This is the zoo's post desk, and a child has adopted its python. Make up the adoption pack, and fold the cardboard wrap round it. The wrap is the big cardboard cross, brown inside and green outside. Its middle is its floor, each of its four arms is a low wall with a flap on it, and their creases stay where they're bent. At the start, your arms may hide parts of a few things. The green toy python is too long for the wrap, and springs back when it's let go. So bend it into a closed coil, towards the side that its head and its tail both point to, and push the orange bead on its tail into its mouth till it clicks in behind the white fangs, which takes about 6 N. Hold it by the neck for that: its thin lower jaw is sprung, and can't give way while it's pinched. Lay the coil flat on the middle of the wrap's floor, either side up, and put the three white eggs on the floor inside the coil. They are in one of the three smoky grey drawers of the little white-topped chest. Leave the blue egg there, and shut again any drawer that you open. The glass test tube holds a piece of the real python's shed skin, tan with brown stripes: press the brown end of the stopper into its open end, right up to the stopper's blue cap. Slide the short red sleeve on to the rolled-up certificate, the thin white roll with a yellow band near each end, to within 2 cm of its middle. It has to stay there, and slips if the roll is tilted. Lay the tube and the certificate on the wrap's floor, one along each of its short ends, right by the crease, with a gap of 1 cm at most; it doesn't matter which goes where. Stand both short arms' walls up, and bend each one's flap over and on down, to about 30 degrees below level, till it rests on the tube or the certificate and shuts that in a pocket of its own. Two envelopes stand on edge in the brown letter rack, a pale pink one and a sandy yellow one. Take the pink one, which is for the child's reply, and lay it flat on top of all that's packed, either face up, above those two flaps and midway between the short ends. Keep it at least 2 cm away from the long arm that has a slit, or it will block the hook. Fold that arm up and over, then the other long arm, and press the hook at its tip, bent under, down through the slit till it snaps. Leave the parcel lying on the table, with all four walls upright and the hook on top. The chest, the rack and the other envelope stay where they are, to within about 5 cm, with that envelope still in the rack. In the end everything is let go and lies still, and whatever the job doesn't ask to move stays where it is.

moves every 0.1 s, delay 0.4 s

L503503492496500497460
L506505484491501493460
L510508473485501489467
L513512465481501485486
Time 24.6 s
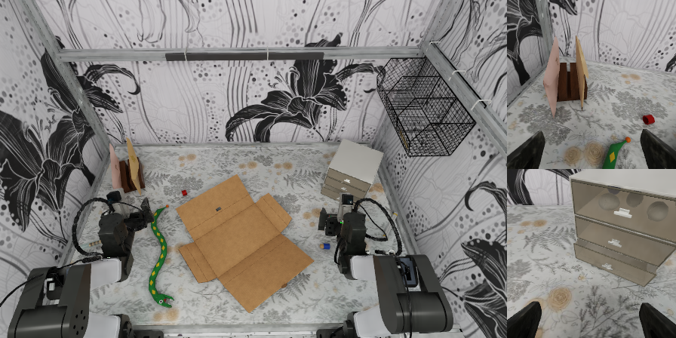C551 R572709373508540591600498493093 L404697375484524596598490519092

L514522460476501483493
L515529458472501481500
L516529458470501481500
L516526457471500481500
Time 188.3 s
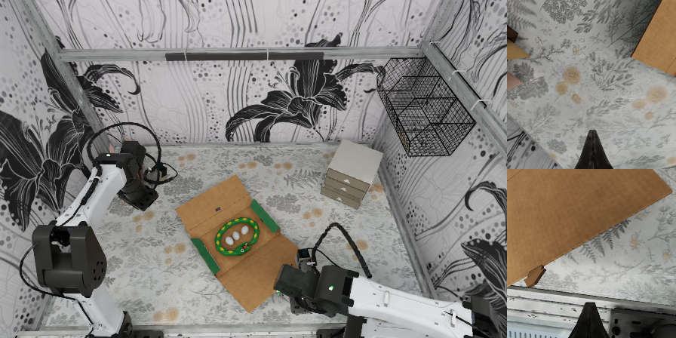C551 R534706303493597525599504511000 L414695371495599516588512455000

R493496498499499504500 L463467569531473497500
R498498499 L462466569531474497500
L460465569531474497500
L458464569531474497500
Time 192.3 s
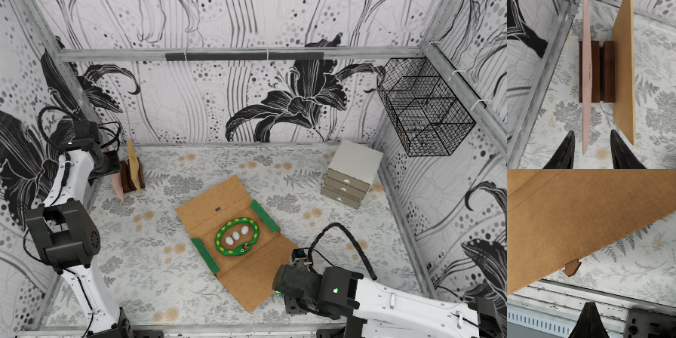C551 R528704302482595524598515513000 L378690401482587547593499537035

L499519505
L499517504
L499516504
L499517503
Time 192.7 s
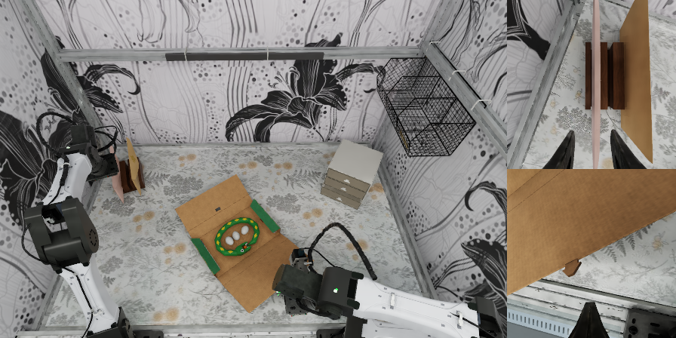C551 R528704302482595524598515513000 L377695403483586548593498536035

L500519503
L500520502
L500517501
L501514500
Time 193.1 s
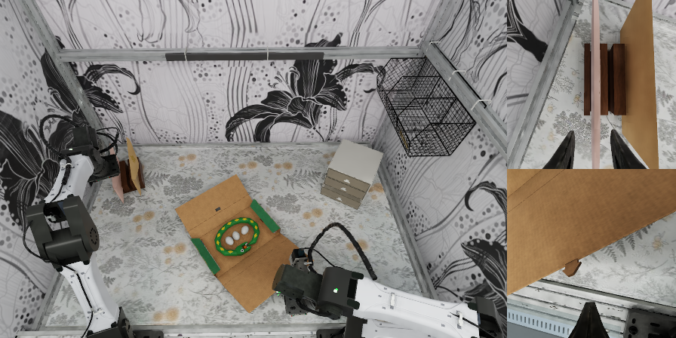C551 R528704302482595524598515513000 L376697405483586549593498536035

L501511499
L501510498
L501511498
L501511498
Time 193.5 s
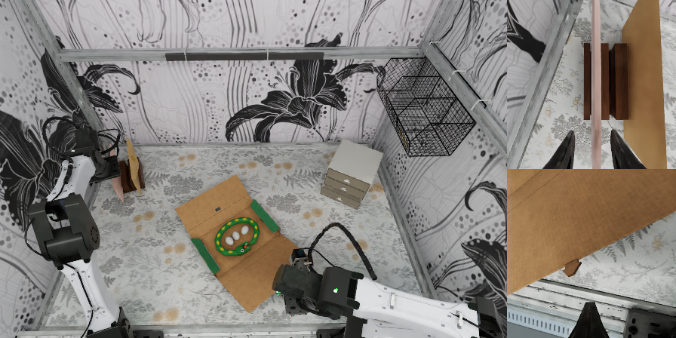C551 R528704302482595524598515513000 L376699406483586549593498536035

L501509498
L500506499
L500503500
hold
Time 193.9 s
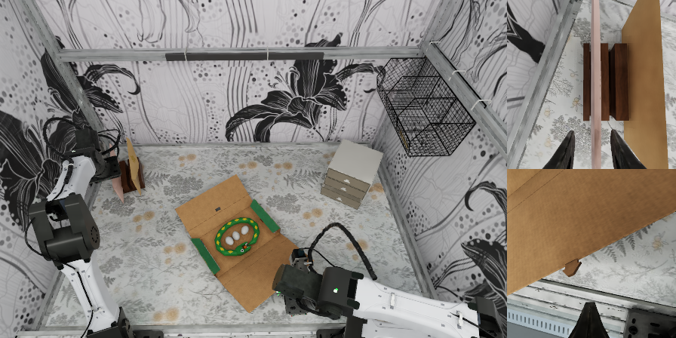C551 R528704302482595524598515513000 L376701406484586549593498535035

hold
hold
hold
L500500499500500500464
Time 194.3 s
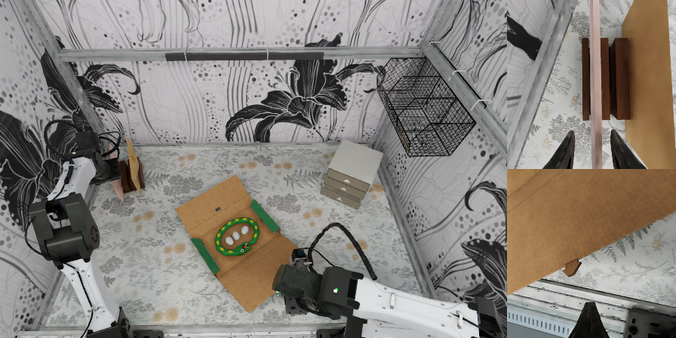C551 R528704302482595524598515513000 L376702405485586548594497535035

L500500500500500500464
L500500500500500500487
hold
hold
hold
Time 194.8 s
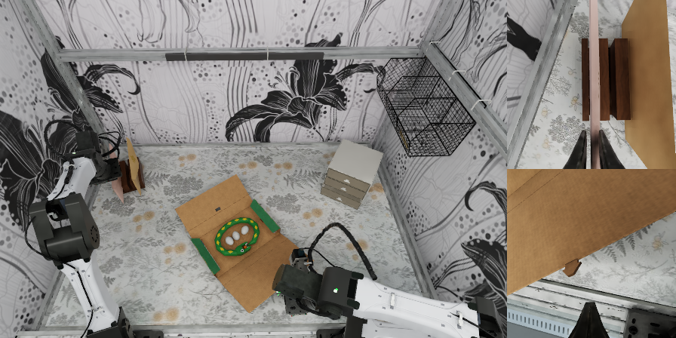C551 R528704302482595524598515513000 L376702406485586549594497534005

L500488499
L500476499
L500463499
L500453500
L502447497
L504445493
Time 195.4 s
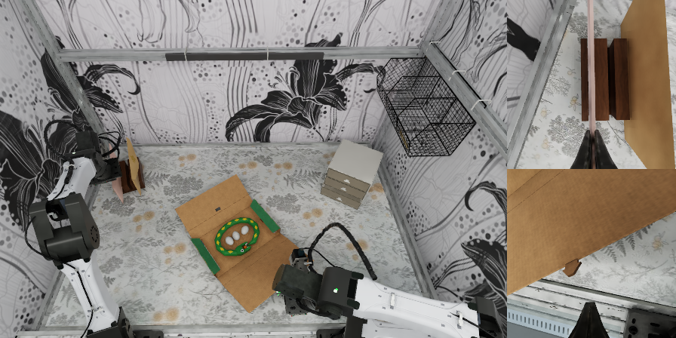C551 R528704302482595524598515513000 L376701405485587548594497534005

L513444486501504499496
L521444480504507499496
L531444474507510499496
L537428474513513500496
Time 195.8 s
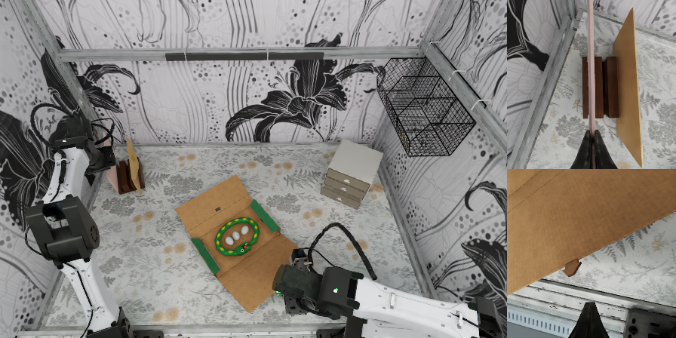C551 R528704302482595524598515513000 L376684408484584552594496534005

L547420473516515501496
L552422472516517501496
L564445469509521499496
L569466466502523497496
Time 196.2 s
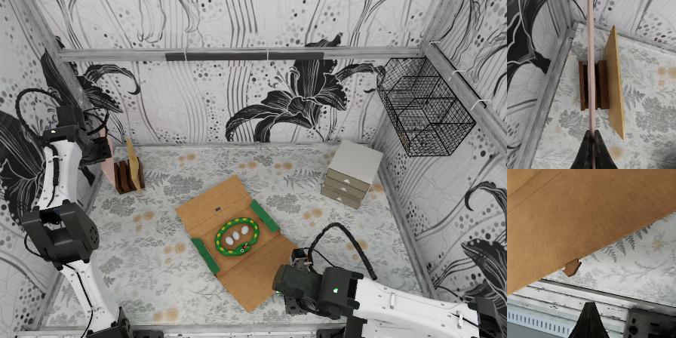C551 R528704302482595524598515513000 L380672403488582555596494529005

L569491463494524495496
L567504462490523494496
L563513461487522493496
L560515461487522492496
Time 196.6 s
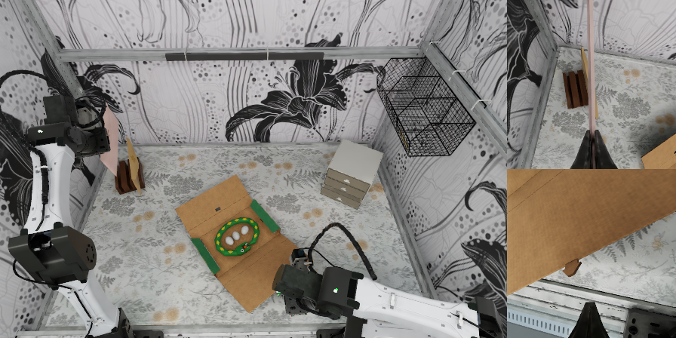C551 R528704302482595524598515513000 L395653396499574567599492511005

L558516461487521491496
L556516461487521491496
L556515462488521490496
L556515462489522489496
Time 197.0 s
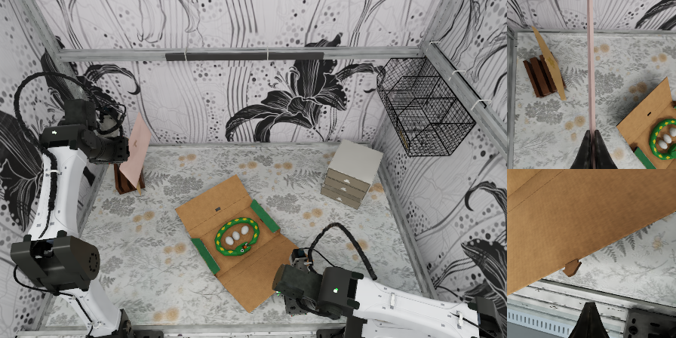C551 R528704302482595524598515513000 L414659388517582554599486491005

L556516462490521487496
L556515463491521486496
L555513464492521485496
L555510465493521484496
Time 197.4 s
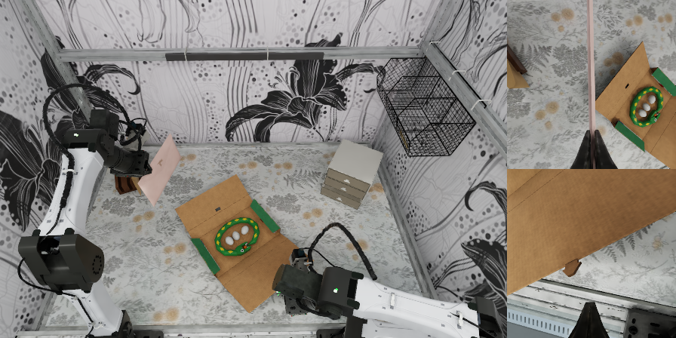C551 R528704302482595524598515513000 L429669380533587535593475475005

L556510467494521482496
L556512468494520481496
L556514469494520480496
L555515470494519479496
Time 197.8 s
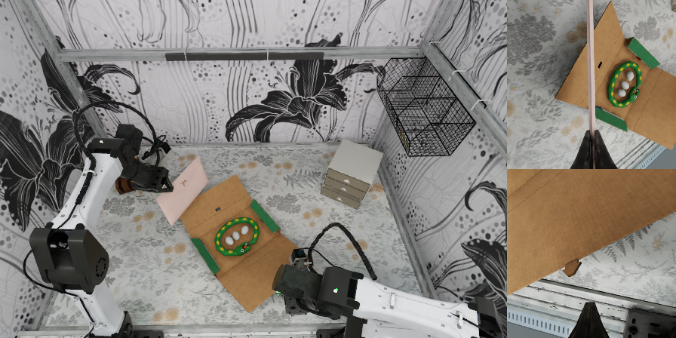C551 R528704302482595524598515513000 L444680370549586515583459462005

L555517472494519478496
L555519473494518477496
L547514477495515479496
L540507481497512481496
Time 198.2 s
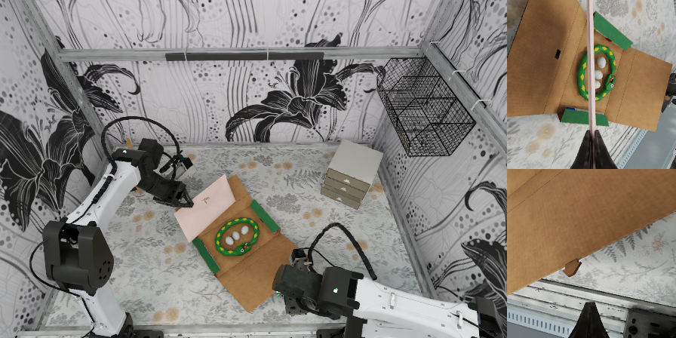C551 R528704302482595524598515513000 L459687361563578497567444452005

L526497488499508486496
L517491493500504490496
L510490495499502493496
L508492494498502495496
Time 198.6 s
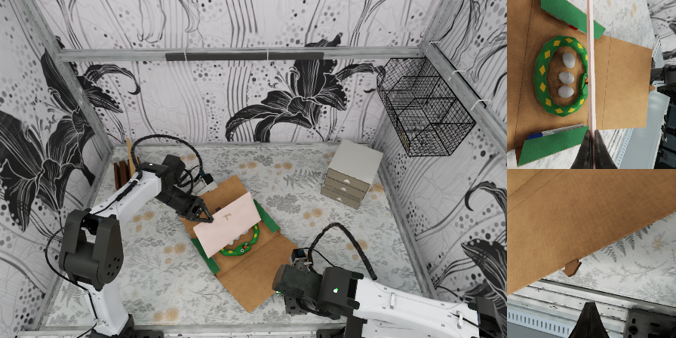C551 R528704302482595524598515513000 L473696354573566482549431447005

L507492492498502496496
L506493492497502496496
L504494493498502497496
L503495494498501498496
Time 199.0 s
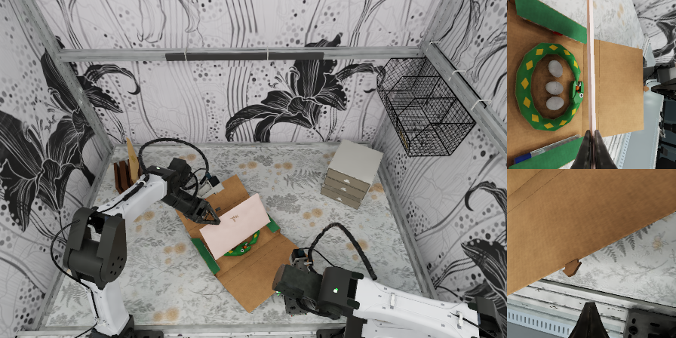C551 R528704302482595524598515513000 L476696354576562481544430444005

L502497495
L501498497
L500498498
hold
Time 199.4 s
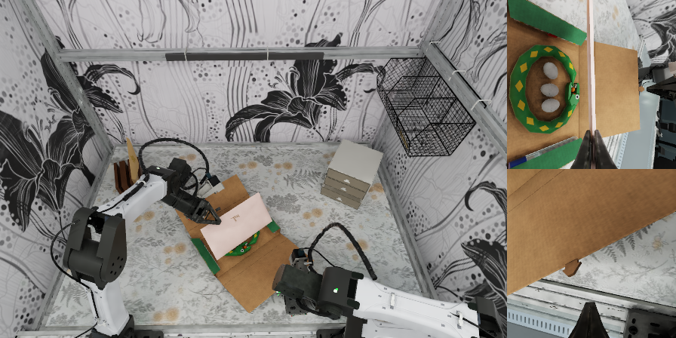C551 R528704302482595524598515513000 L476695353578560480541427445005

hold
hold
hold
L500506499
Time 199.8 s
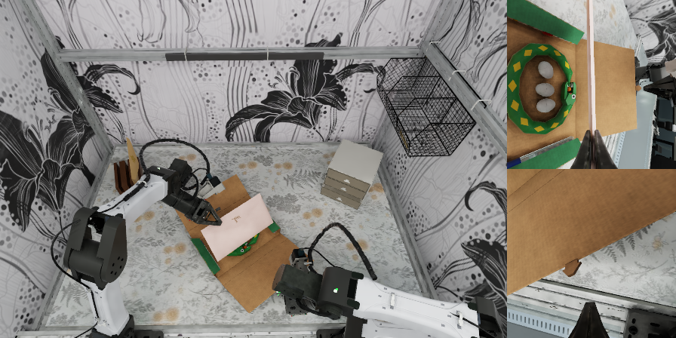C551 R528704302482595524598515513000 L477695353578559479541427446005

L500511498
L500514499
L501511502503501500496
L501507504504500500496
L501508504503500500496
L501510504
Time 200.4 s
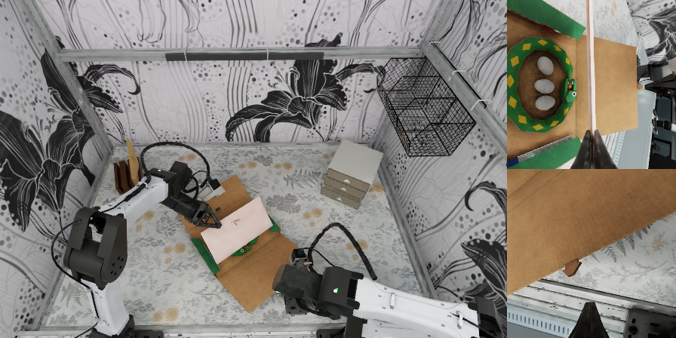C551 R528704302482595524598515513000 L476698351577559477541426447005

L501510504
L501511504
L501510504
L501508504
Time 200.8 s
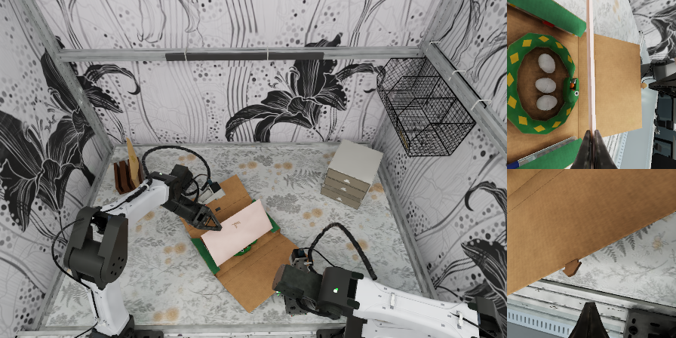C551 R528704302482595524598515513000 L477700351578559478541426446005

L500507505
L500506504
L500506503
L500507503
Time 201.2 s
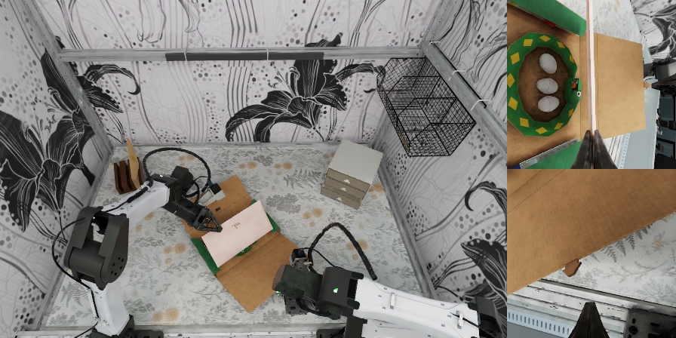C551 R528704302482595524598515513000 L477701351578559478540427445005

L500506503
L500506502
L499505501
L499503501
